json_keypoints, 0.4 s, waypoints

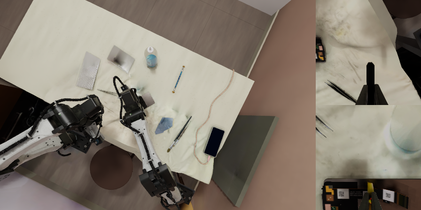R 327 88 30, 18 27 -95, 83 -56 0, 4. L 168 194 130, -9 -11 -99, -83 56 2, 9. Camera 330 -46 865, 5 2 -100, 44 -90 0
{"right": {"points": [304.8, 56.1, 143.3, 316.8, 94.8, 29.7, 336.7, 81.2, 29.7]}, "left": {"points": [179.2, 207.2, 248.7, 156.0, 202.4, 130.1, 180.3, 185.9, 129.7]}}

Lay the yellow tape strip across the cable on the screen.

{"right": {"points": [306.1, 54.0, 131.2, 317.9, 89.3, 16.7, 334.4, 78.1, 16.7]}, "left": {"points": [179.1, 207.2, 248.7, 159.9, 199.8, 130.1, 176.5, 188.5, 129.8]}}
